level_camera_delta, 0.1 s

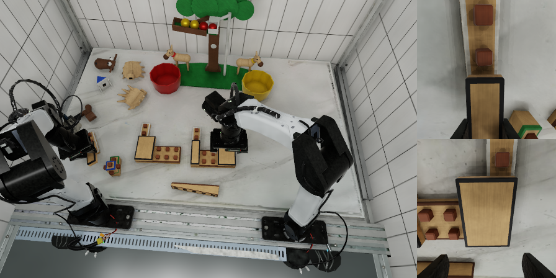R 69 764 373, -1 100 1, 100 1 -2, 70. L -407 798 380, 20 97 12, 88 -23 41, 31. Camera 847, 1 88 48, 100 -1 0

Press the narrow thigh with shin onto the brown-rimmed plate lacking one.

R500500500500500500499 L503508495502499512469
